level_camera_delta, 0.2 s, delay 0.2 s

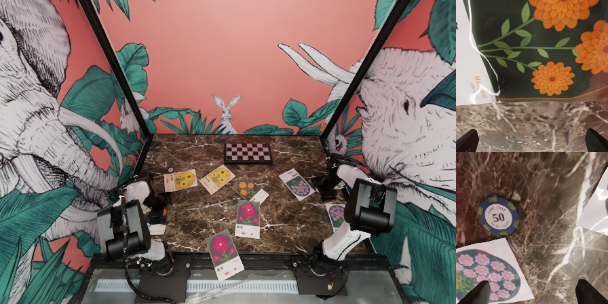R 449 830 426, -2 100 5, 22 6 -97, 75. L -273 840 331, 23 97 0, 0 0 100, 94. Camera 883, 1 77 64, 100 -1 0

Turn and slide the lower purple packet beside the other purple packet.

R493501577505488481499 L500500500500500500500
